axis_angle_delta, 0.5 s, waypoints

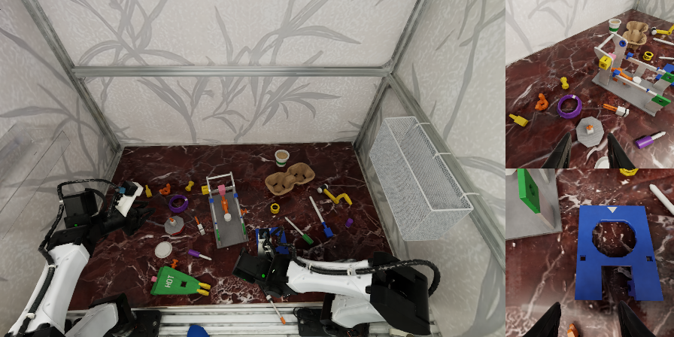R 164 -113 66, 55 4 -83, 9 -100 1, 57. L 285 251 203, 66 -56 -50, -64 -77 0, 35. Camera -121 -72 892, 63 0 -78, -1 -100 0

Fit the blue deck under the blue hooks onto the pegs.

right position: 2.5 0.5 -3.7; rotation: 0.48 -0.88 0.03 0.2; gripper: 5.7
left position: 0.0 0.0 0.0; rotation: -0.16 -0.65 -0.75 0.1
